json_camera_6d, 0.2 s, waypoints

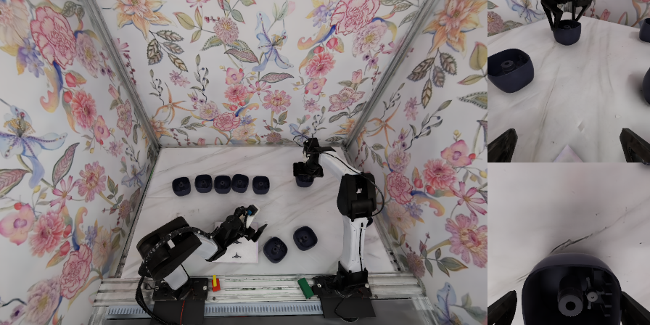R 312 62 1053, 0 40 92, 100 3 -2, 95. L 54 237 875, 69 -25 68, 67 58 -47, 96. Camera 910, 0 -64 -77
{"right": {"position": [0.312, 0.062, 1.053], "rotation": [0.038, -0.915, 0.402, 0.999, 0.034, -0.019], "gripper": 0.095}, "left": {"position": [0.054, 0.237, 0.875], "rotation": [0.273, -0.779, -0.564, 0.669, 0.575, -0.470], "gripper": 0.096}}

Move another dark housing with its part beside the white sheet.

{"right": {"position": [0.314, 0.073, 1.055], "rotation": [0.029, -0.898, 0.440, 1.000, 0.023, -0.020], "gripper": 0.096}, "left": {"position": [0.054, 0.237, 0.875], "rotation": [0.274, -0.778, -0.565, 0.664, 0.578, -0.475], "gripper": 0.097}}
